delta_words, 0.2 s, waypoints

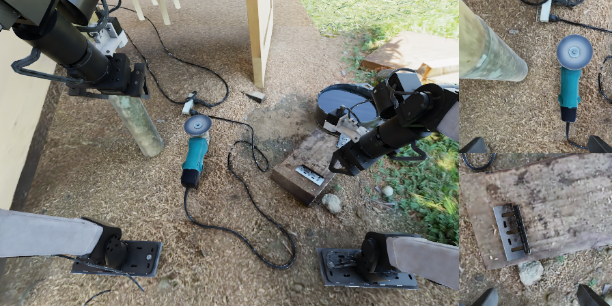R 287 426 294, -18 95 24, 83 1 56, 71. L -236 253 363, 2 88 47, 100 1 -6, 92. Camera 586, -2 79 61, 100 2 0

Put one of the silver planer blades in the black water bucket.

R left 23 down 20 near 1 tipaway 2 ccw 8 tipleft 1 close 2
